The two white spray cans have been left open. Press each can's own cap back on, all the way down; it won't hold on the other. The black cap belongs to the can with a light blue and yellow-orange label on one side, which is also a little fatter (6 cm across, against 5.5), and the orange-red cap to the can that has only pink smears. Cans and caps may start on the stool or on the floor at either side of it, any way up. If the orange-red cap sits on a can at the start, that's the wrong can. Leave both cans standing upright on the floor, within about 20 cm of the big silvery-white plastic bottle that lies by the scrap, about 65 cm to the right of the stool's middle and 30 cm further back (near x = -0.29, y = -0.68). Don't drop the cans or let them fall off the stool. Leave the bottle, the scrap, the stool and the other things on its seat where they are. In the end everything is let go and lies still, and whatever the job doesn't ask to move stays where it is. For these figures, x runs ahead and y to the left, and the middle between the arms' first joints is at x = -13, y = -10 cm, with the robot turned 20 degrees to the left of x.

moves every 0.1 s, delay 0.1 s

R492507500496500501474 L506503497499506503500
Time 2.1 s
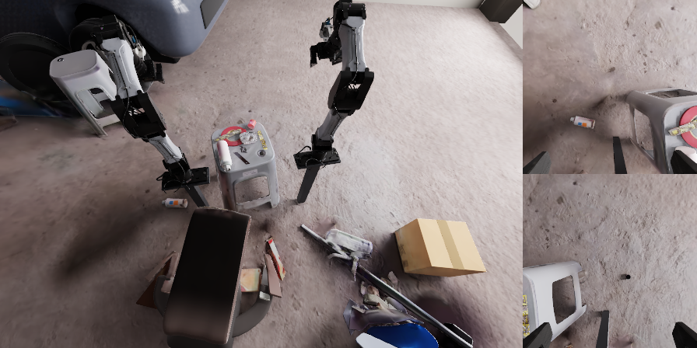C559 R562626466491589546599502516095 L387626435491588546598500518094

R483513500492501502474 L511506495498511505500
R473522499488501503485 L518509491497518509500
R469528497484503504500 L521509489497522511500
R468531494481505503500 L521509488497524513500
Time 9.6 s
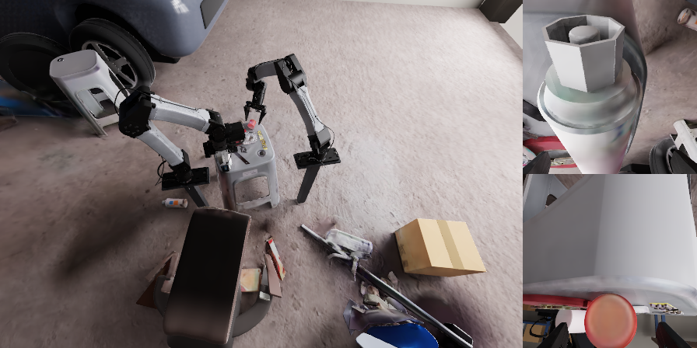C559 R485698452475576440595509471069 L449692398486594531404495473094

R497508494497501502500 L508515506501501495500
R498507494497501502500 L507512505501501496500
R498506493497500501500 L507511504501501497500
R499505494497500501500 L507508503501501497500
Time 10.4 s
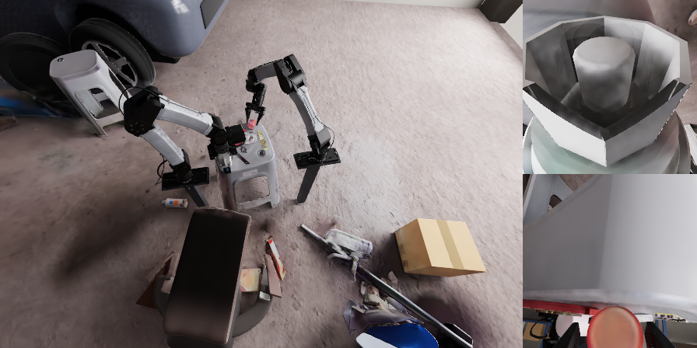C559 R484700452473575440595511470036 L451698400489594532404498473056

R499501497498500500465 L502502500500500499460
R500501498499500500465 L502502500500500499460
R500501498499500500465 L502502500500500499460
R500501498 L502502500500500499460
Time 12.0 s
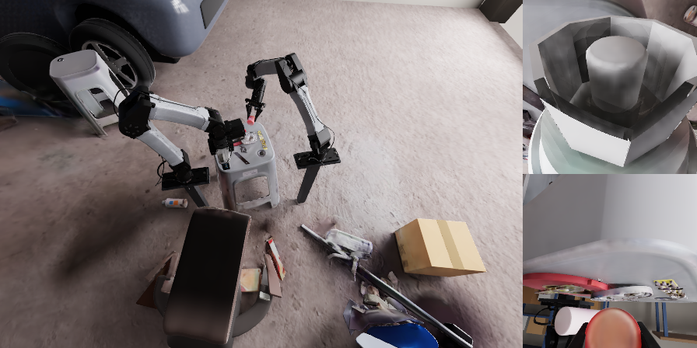C559 R483691451473573438595509470036 L451690400489594532404497474054

L501496500
R501504501
R501504501
R501504501
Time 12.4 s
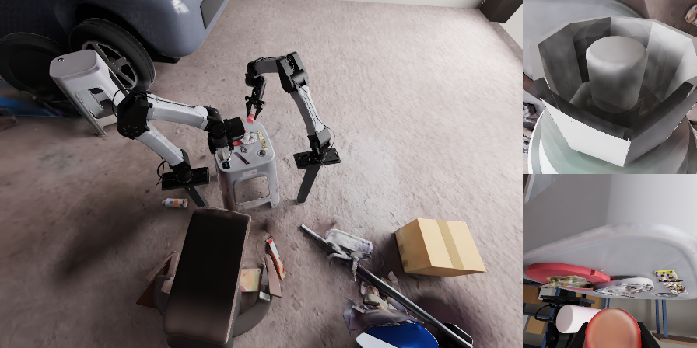C559 R483689451472574438595511470036 L451689400490594532404498474054

R501504501
R501504501
R501504501
R501504500
R500504500
R500504500
R500504500
R501504500
R500503500
R501503500
R501503500
R501503500
R501503500
R501503499
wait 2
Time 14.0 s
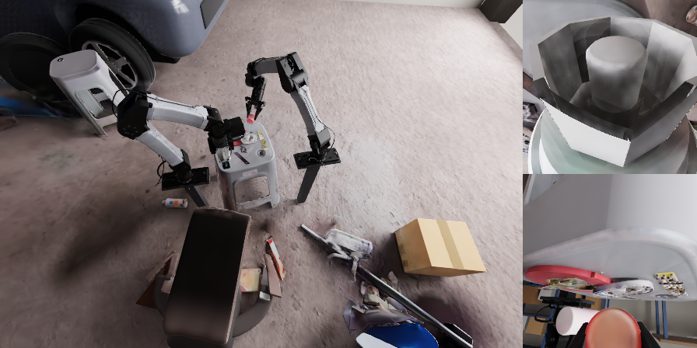C559 R483690451472574438595510470036 L451688400490594532404499474054

hold
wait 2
R502486502502501498490 L503487502498499498490
R505472505505501496490 L506474505496497496490
R511468510511503491490 L512472511492493492490
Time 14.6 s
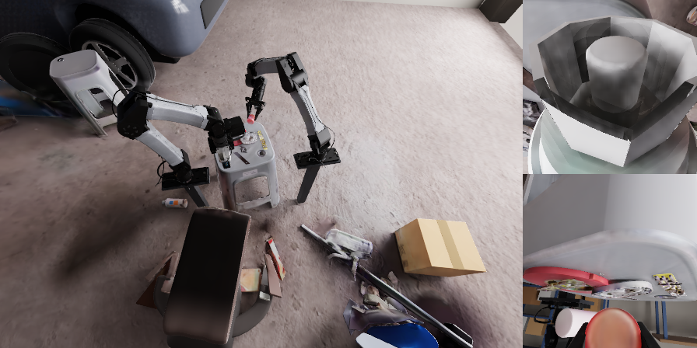C559 R484690451473574439595509470036 L452687401491595531404500472054

R515465515517505488490 L514480513488491489490
R520465518521506486490 L514492513484490489490
R521466521523508485490 L516498513481491488490
R522468520524508485490 L521498513480492486490
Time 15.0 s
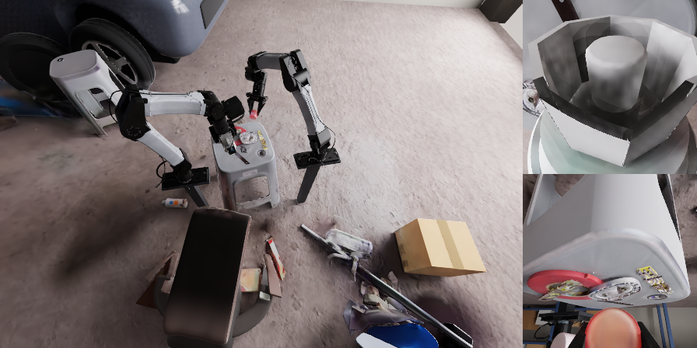C559 R488685455481584450594502467036 L457678408501597524409511459054

R523470520525508484490 L524496514480493483490
R522470519525508484490 L526494514480494482490
R522468520526508485490 L527493514479494481490
R522468520527508485490 L527493514479494480490
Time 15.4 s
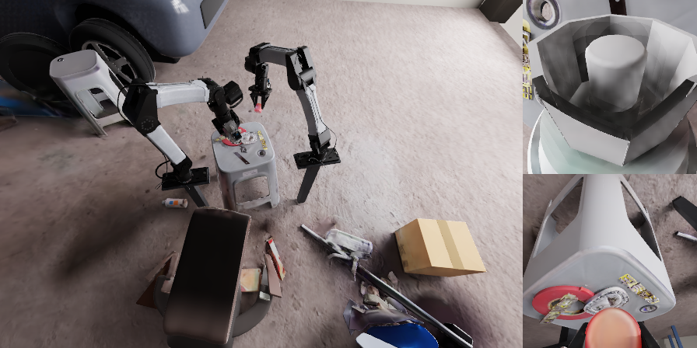C559 R495678461494596471591493459036 L463676417516599507418517445054

R523468521527509485490 L527493513479494479490
R524469521528509485490 L527492511478494479490
R525470521528509485490 L527491511478493478490
R526469521528509485490 L528490512478493478490
